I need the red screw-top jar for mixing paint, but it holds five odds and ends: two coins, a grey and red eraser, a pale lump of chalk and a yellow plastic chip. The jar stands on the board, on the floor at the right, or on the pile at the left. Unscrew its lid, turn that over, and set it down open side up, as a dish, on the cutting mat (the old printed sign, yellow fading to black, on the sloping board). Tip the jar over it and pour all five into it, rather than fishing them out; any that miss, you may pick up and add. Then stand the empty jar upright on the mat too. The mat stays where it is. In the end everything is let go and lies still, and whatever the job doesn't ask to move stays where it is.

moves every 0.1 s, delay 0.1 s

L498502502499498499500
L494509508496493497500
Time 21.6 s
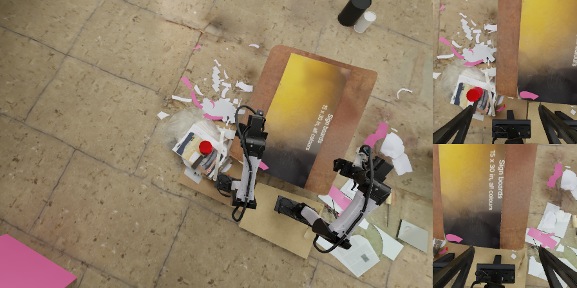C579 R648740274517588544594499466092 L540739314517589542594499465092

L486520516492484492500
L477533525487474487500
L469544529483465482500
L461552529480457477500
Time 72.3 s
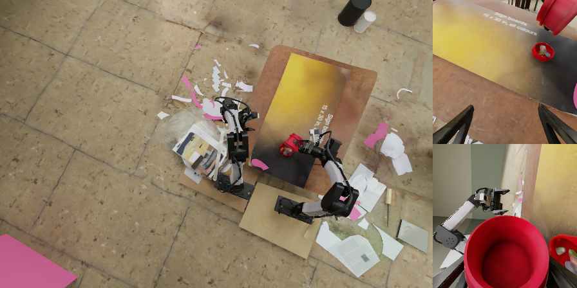C579 R604778309415520548531594515084 L554791341586551498498499400091

R499501497567490451490
R498501498567490450490
R498500498566489448490
R498501499566489447490
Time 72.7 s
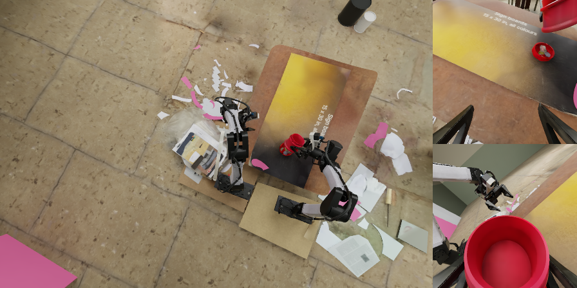C579 R604778309419523554558545568084 L554791341586551498498499400091

R502502508548493460490
R505504517529497474490
R510508529514500485490
R514511540507501490490
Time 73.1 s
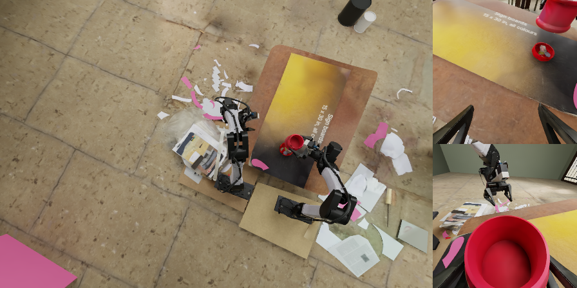C579 R605778310421524557557491582084 L554791341586551498498499400091

R515509542505502492490
R514511541504503493490
R514514540504503494490
R514517540503503494490
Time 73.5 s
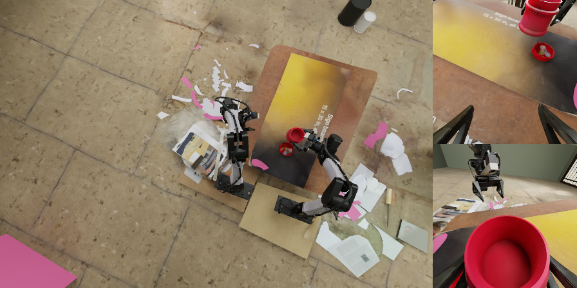C579 R609783322422525557556487582084 L554791341586551498498499400091

R510512529503503494490
R509512522503503494490
R508513519504502495490
R508515519504502495490
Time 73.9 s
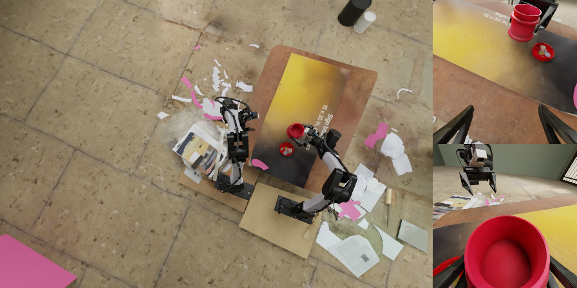C579 R612789329422525557556487582084 L554791341586551498498499400091

R506515516503502495490
R505510513503502495490
R504503512504502495490
R504502511504502495490
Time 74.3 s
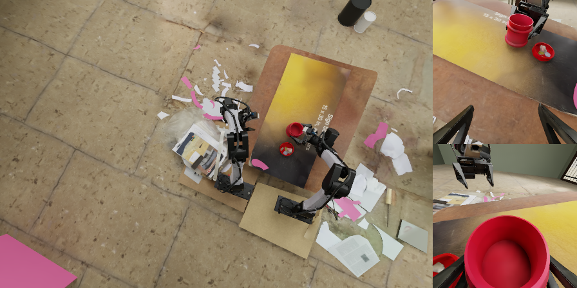C579 R613794332422526557556488582084 L554791341586551498498499400091

R504504510504502495490
R504506510503502495490
R504507509503502496490
R505507509503502496490
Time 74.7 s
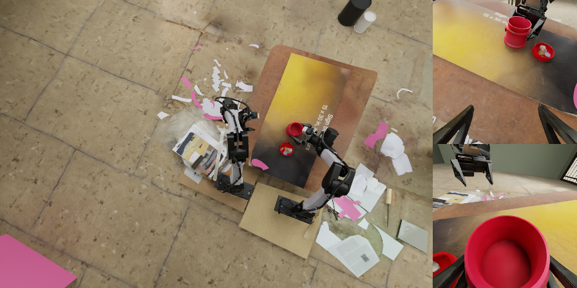C579 R613796333422526557556487582084 L554791341586551498498499400091

R505504508503502496490
R504502508503502496490
R504499508504502495490
R504499508503502495490
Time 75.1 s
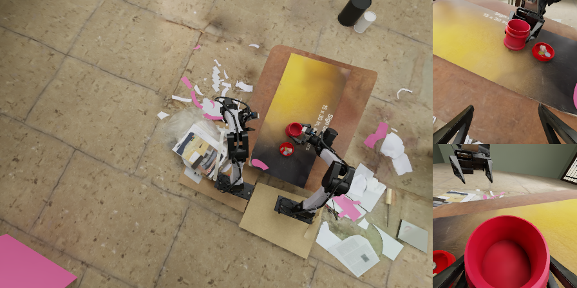C579 R613798333422526557555487582084 L554791341586551498498499400091

R504499508503502496490
R504499508503502496490
R504501506502503496490
R503501504501502497490
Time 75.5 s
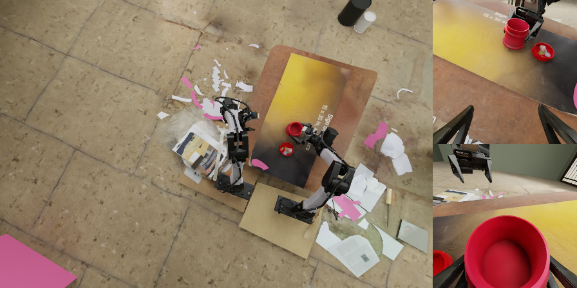C579 R614797334422526558556484582084 L554791341586551498498499400091

R502501502
hold
hold
hold
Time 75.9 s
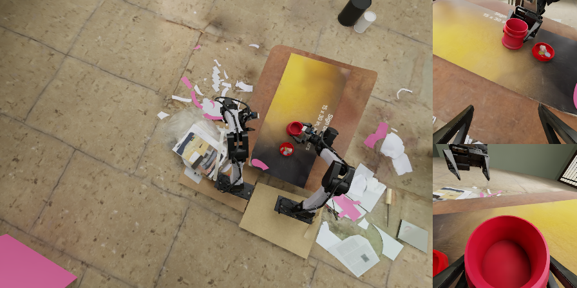C579 R615798335424527559556482581084 L554791341586551498498499400091

hold
R500500500500500500514
R499499500500500500508
R499500500500500500506
R499502499
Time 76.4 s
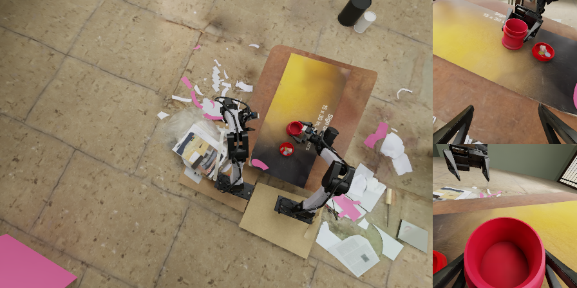C579 R615797335424527559556481581090 L554791341586551498498499400091

R500502499
R500502499
R507500493499503500500
R514498488499504500500
R524493479499507500500
R531487473499509500500
R523488478500506500500
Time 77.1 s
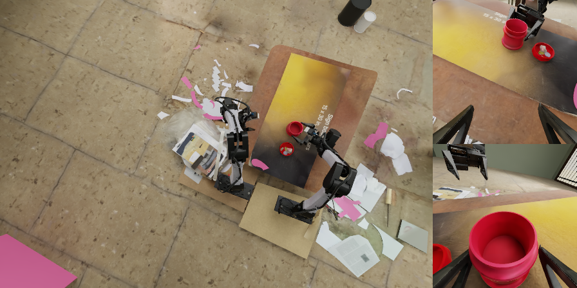C579 R620796332427527562560482578091 L554791341586551498498499400091

R518480477500505500500
R516475472499505501500
R516471472500505500500
R515472477502504499500
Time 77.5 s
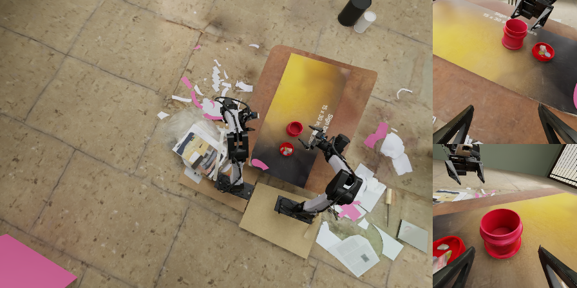C579 R627789326431527567565484574091 L554791341586551498498499400091

R506487485
R501499489
R498505491
R498505492
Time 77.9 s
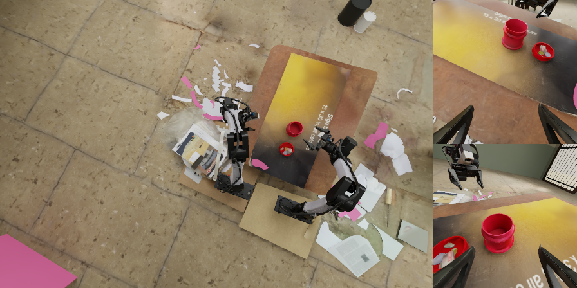C579 R630782323433526569567480572091 L554791341586551498498499400091

R498505492
R498505492
R499503494
R500500496
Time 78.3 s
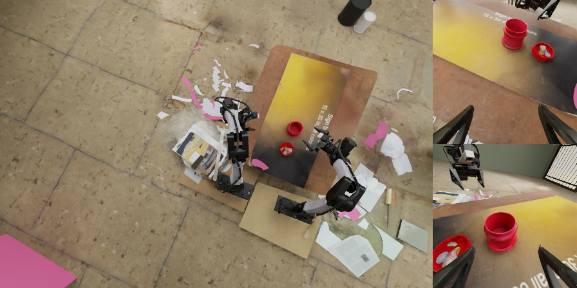C579 R630784322433527569567482572091 L554791341586551498498499400091

R500499498
hold
hold
hold
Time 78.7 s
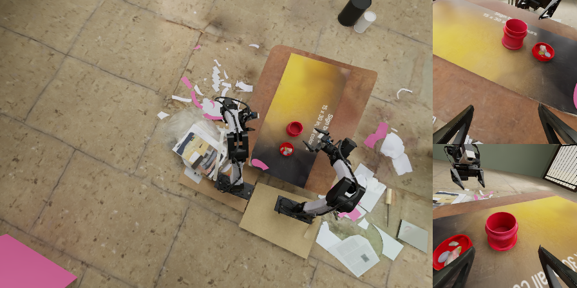C579 R630784321433527569567482572091 L554791341586551498498499400091

hold
hold
hold
hold
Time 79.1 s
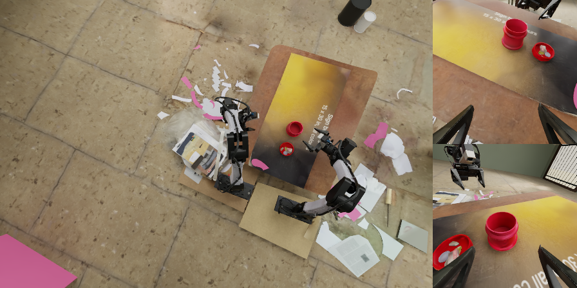C579 R630784321433527569567482572091 L554791341586551498498499400091

hold
hold
hold
hold
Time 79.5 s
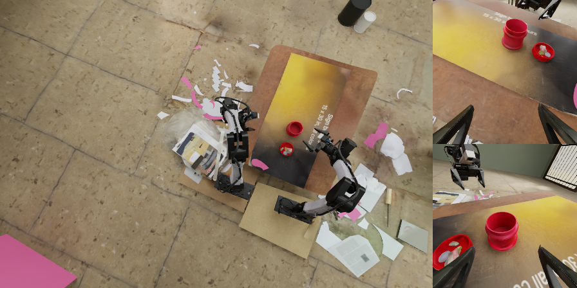C579 R630784321433527569567482572091 L554791341586551498498499400091

hold
hold
hold
hold
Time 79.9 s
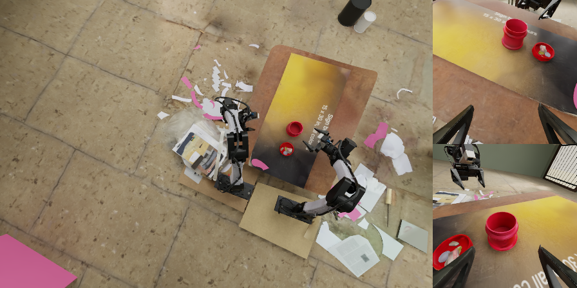C579 R630784321433527569567482572091 L554791341586551498498499400091

done
